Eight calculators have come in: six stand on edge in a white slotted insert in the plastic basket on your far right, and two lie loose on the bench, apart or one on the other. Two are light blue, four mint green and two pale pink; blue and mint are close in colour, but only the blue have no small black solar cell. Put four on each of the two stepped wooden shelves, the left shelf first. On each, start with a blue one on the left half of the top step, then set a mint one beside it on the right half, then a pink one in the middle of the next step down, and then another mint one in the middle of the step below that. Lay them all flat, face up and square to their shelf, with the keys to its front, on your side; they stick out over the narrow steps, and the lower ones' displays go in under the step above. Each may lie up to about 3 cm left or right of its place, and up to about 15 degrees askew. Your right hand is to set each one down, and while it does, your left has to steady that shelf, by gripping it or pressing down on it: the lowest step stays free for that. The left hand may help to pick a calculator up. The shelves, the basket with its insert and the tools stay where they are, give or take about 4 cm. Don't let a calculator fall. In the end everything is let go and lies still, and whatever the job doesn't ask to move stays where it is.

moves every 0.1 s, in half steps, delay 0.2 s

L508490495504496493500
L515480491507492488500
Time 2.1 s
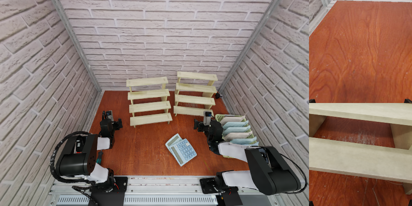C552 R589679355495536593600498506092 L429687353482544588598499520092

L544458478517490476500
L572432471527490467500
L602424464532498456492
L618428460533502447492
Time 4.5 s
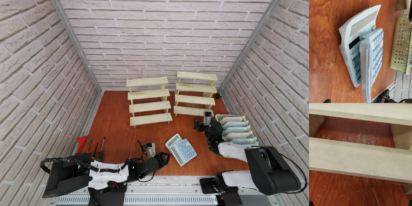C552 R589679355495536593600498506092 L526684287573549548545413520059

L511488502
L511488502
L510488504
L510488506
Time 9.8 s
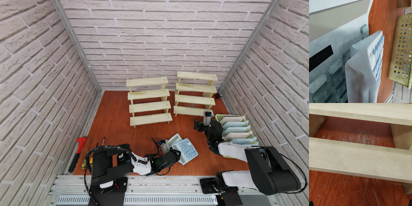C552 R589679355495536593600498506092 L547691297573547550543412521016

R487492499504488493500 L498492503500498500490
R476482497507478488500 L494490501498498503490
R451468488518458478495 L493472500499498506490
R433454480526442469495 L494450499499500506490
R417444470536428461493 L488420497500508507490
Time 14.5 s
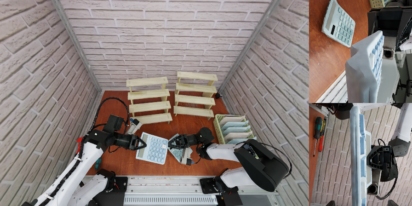C552 R522652302403501476506403475050 L493650295587549500547416472016

R489512514497508498500 L499514502
R493508512498506499500 L499512502
R495508511498506499460 L501506503
R495508511498506499460
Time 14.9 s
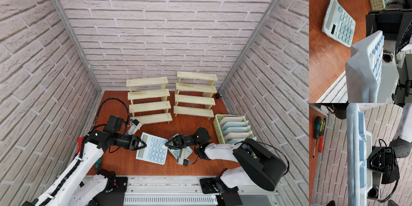C552 R520653302403501477505403475050 L493651295587549500547416474016

R496508510497506498469
R496504510500504500486 L499506502
R496504510500504500486 L499506502
R496504510500504500486 L499506502
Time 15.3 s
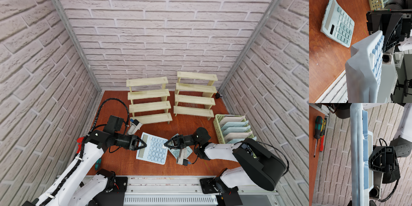C552 R520653302403501477505403476015 L494651295588547500546415474016

R498502508 L499504502
R498500508
R499500506
R499500506
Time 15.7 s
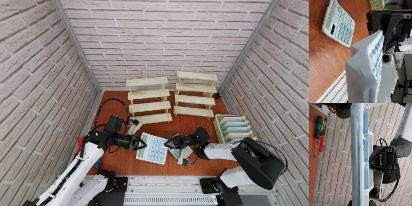C552 R520654302403501477505403476015 L493651296588548500546415474016

R499500506
R499500506
R499500506
R499500506
R499500506 L499502502501498503535
R499500506 L499502502501498503535
R499500506 L499502502501498503527
R501494498 L498504499
R501492494 L497504498
R501492494 L497504498
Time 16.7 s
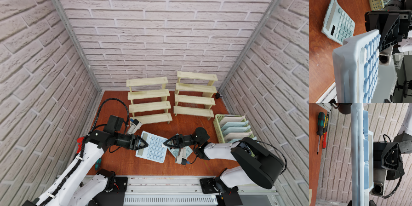C552 R519655304402502480503403477015 L494651296588547500546415475050

R501492494 L497502498
R501492494 L492502490499504502500
R501494494 L485500482498508503500
R501494494 L470492477496510502500
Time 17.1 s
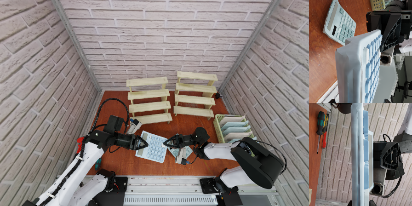C552 R519654304402502480503403477015 L493651296588548501547415475050

R502494497 L458480476497510501500
R501496498 L449460487499506497500
L444450491499504494500
L441450515500488496500
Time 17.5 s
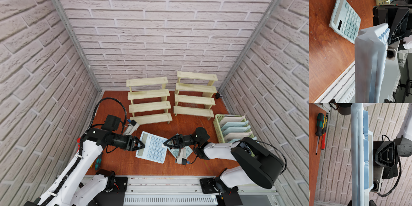C552 R519654303402502479504403476015 L487651295586552500550417476050

L440454536500474496500
L436466562503456499490
L431474585502440504490
L431496601500432507487
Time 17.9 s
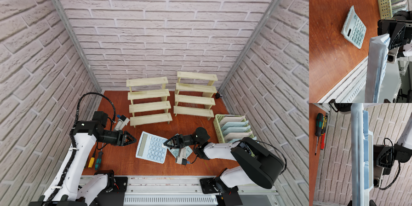C552 R519654303402501479504403476015 L476645302584553514554418482046

L431510612500426512492
L444532618494428510488
L454554620485428505492
R501500503497502501490 L470566625480430497489
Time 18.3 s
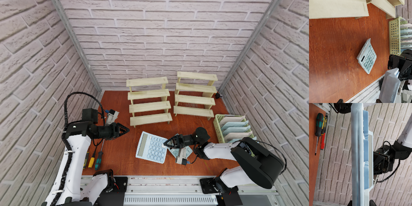C552 R519654303402501479504403476015 L468646315572557540562421502030

R501500503 L485570627477432491492
R498492522496514500490 L491564633481428486488
R494488541493524500490 L490556637484424483492
R488468580486542503490 L495548631493422484492
